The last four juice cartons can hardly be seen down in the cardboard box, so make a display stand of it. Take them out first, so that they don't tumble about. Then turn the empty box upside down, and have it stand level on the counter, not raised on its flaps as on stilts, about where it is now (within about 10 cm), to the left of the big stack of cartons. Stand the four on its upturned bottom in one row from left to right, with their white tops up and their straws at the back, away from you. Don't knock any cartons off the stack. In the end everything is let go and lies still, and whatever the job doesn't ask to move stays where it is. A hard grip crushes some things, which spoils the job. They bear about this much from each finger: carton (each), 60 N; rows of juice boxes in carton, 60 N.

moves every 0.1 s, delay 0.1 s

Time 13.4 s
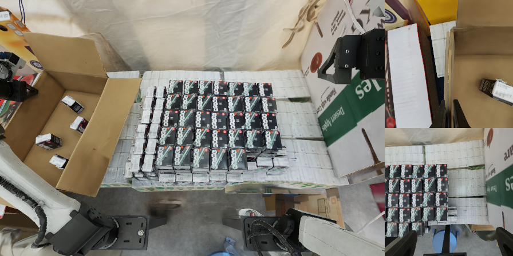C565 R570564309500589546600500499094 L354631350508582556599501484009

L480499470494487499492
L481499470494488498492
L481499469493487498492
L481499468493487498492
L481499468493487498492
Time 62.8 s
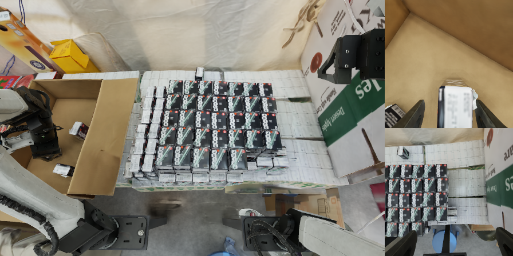C565 R570564309500589546600500499094 L372648297458587475451502587061

L498500504
L498499504
L499499504
L499499504
L499499503
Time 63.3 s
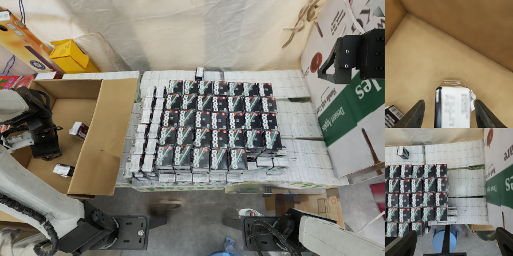C565 R570564309500589546600500499094 L372649298457587475452501588061

L499499503
L500499502
hold
hold
hold
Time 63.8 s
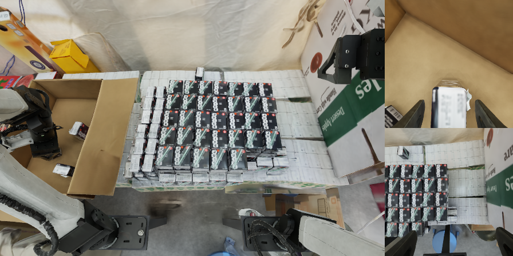C565 R570564309500589546600500499094 L371648298457587476452501588061

hold
L501500500501500500495
L500500500500500500495
L500500500500500500490
L500500500500500500490
L500500500500500500490
L500500500500500500490
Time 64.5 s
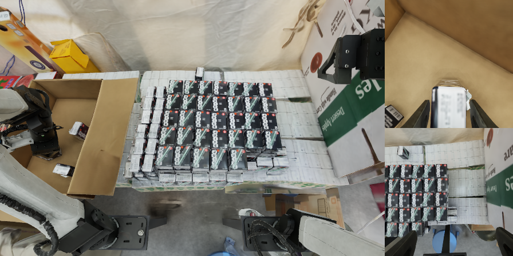C565 R570564309500589546600500499094 L371648298457587476452501588045

L500500500500500500490
L500500500500500500490
L500500500500500500490
L500500500500500500490
L500500500500500500490
